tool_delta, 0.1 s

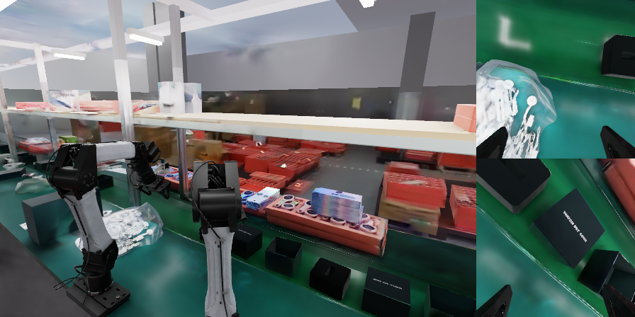R -29 458 808, 24 82 52, 92 -37 15, 94. L -337 390 954, 18 89 42, 92 0 -40, 94. Camera 593, 0 24 97, 100 0 0

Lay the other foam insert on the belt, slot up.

R472531465503496529501 L500500500500500500501
